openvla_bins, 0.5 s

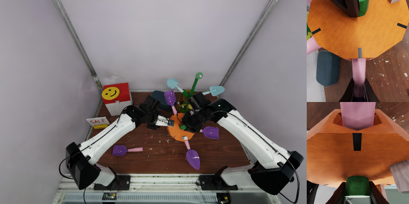R 170 141 623, -36 50 79, 75 65 -7, 32. L 46 120 655, 53 31 79, -23 95 -22, 18. Camera 800, -1 -64 -77

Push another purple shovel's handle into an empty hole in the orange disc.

130 129 129 126 130 128 0 124 128 129 128 126 128 0
